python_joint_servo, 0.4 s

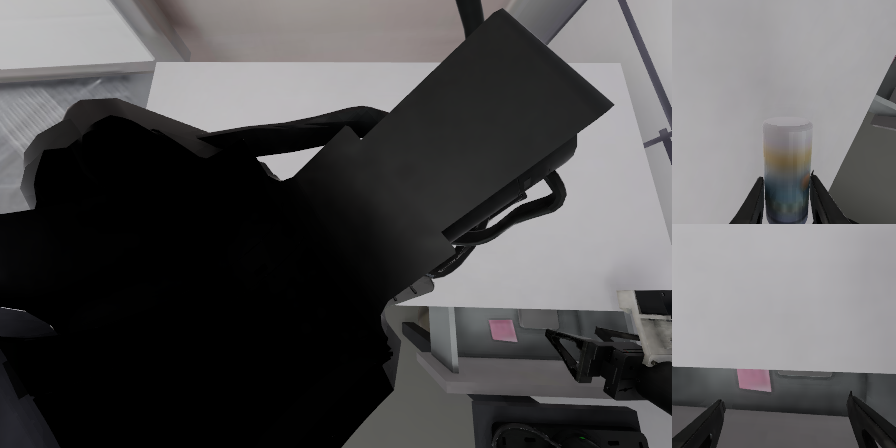R joints -49 69 14 -25 -19 -47, 143 -390 129, 36 9 -93, 2 -100 -9, 88. L joints -51 109 87 -45 6 12, 270 -51 275, 18 -37 -91, -90 -43 -1, 32. Camera 229 7 553, 21 2 -98, 3 -100 -1
right.servo_j([-0.852, 1.205, 0.236, -0.428, -0.331, -0.813])
right.gripper.move(0.088)
left.servo_j([-0.895, 1.896, 1.514, -0.779, 0.101, 0.214])
left.gripper.move(0.032)

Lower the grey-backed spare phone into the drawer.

right.servo_j([-0.658, 1.219, 0.777, -0.979, -0.125, -0.632])
left.servo_j([-1.147, 2.102, 1.720, -0.735, 0.107, 0.203])
left.gripper.move(0.000)
